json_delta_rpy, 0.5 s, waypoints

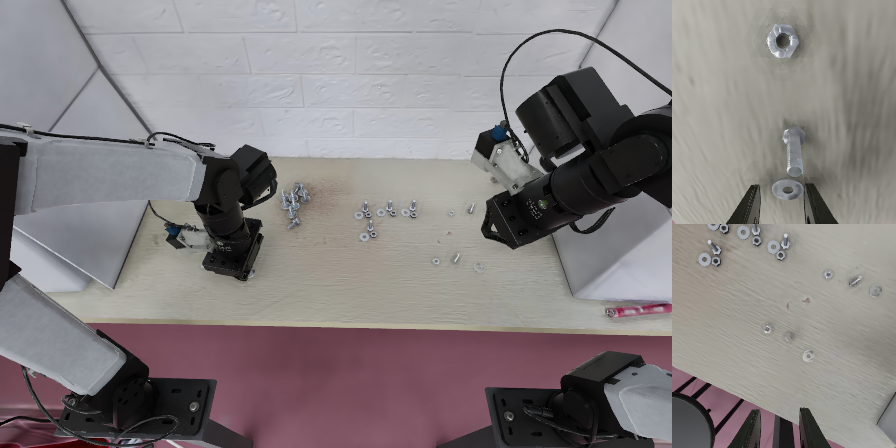R 216 -204 164, 33 16 -93, 44 -90 1, 26. L 222 190 17, -1 0 -100, 99 -16 -1, 28. Camera -85 12 569, 60 3 -80, 3 -100 -1

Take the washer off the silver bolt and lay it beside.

{"right": {"position": {"x": 0.0, "y": -0.1, "z": -0.1}}, "left": {"position": {"x": 1.3, "y": 11.2, "z": 99.8}, "rotation": {"roll": -5.7, "pitch": -9.0, "yaw": 1.2}, "grip": 0.55}}
